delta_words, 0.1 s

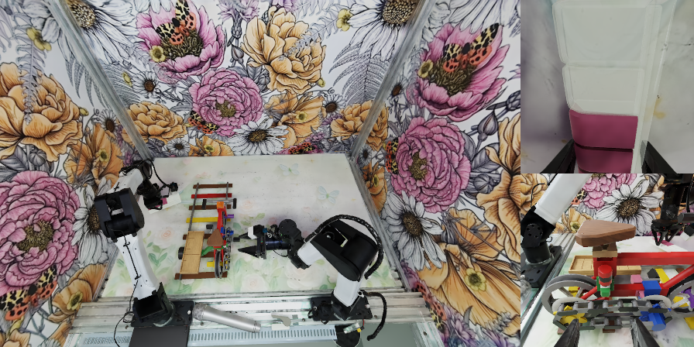R -70 759 293, -99 11 -2, -2 0 100, 45. L -485 865 527, 0 100 3, 43 3 -90, 53. Camera 885, 0 77 63, 100 0 0

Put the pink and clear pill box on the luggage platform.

R right 0 tipaway 0 open 1 L right 6 up 34 near 4 ccw 2 close 41
